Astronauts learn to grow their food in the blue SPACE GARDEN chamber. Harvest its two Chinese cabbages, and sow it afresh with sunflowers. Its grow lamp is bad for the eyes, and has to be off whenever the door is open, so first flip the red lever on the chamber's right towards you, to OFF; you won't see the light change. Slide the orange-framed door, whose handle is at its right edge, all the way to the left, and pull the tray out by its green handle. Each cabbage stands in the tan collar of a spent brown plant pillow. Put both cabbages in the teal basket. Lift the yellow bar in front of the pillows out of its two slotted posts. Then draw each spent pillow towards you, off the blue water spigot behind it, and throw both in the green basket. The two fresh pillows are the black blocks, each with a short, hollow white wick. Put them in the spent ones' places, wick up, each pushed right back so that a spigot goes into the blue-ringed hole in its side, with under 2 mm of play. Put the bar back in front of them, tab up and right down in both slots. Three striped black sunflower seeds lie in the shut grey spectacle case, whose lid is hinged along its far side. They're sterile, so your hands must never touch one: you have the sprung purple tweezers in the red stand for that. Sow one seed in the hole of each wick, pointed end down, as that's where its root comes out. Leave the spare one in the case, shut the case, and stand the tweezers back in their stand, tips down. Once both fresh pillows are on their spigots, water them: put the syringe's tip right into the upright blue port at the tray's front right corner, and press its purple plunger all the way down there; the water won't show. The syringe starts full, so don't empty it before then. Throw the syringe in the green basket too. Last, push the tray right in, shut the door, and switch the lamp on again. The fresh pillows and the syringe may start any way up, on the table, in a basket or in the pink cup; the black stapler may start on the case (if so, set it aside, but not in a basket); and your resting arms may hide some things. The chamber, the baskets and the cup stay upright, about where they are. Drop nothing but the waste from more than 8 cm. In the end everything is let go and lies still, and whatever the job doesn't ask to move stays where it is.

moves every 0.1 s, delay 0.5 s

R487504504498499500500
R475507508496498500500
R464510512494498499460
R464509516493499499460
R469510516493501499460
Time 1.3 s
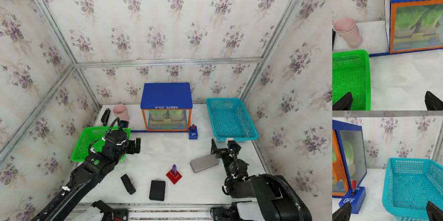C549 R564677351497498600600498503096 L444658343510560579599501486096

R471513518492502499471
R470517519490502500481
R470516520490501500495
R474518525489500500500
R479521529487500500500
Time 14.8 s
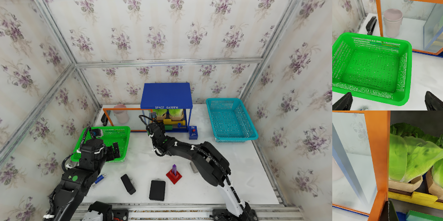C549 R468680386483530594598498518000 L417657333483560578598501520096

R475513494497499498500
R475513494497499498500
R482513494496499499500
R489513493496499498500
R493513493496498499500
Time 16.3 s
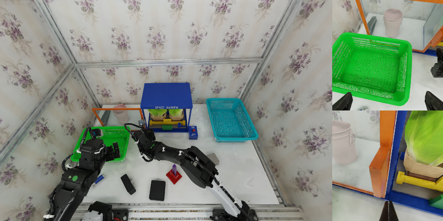C549 R456692376483539590597491522000 L417657333483560578598501520096

R533493503501479503500
R524489502502480504500
R521488508502478504500
R520490512502475504500
R515490509502479503500
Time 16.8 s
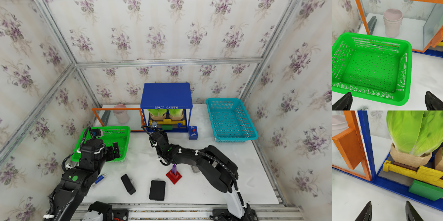C549 R473690372471541586594495534045 L417657333483560578598501520096

R514493513501479502500
R507496513501478501500
R504498514501478501500
R505503516500481500500
R504510511498484498500
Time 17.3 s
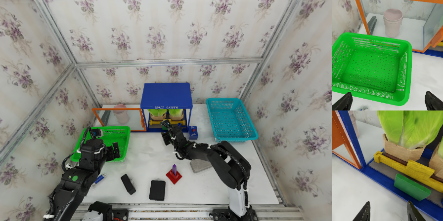C549 R487694377454545576585498553047 L417657333483560578598501520096

R501512506497485498500
R500510503497487498500
R501509502497489499500
R503508503497491499500
R503508503497493499500
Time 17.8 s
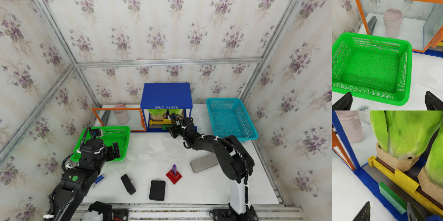C549 R493693386439542567574499568047 L417657333483560578598501520096

R504508504497493499500
R504508503497493499500
R504507501497495499500
R503506499498496499500
R502506497498497499500
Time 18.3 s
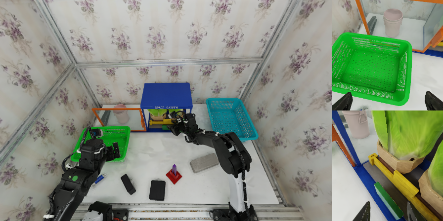C549 R493695390432544559565500576047 L417657333483560578598501520096

R501505497498497500500
R501505498
R501504498
R502504499
R502502499
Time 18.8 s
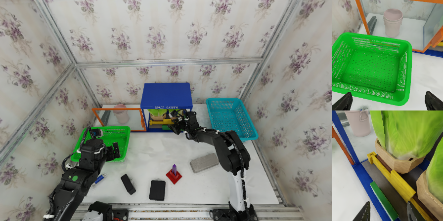C549 R494696391430545555562500578047 L417657333483560578598501520096

hold
hold
hold
hold
R498507502
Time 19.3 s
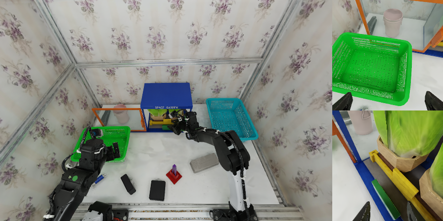C549 R494697391429546553560501580047 L417657333483560578598501520096

R496514504
R494519506
R492520506
R491516507
R491512509504501501500
R492503507504501502500
R493497505504501502500
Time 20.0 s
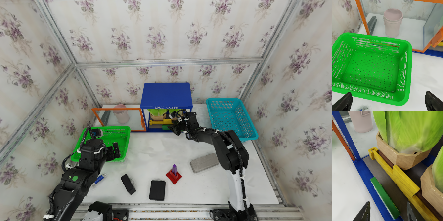C549 R494700391429547552560502580047 L417657333483560578598501520096

R494492504504501502500
R494491504504501501500
R495493503504501501462
R495494502503501501462
R497496502503501501481
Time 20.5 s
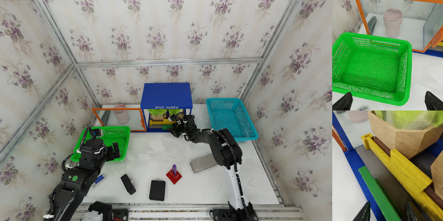C549 R493709393429549551560503580047 L417657333483560578598501520096

R497495503502503501484
R498495503502503501484
R497495503502503501484
R497496503502503501490
R498495503502503501490
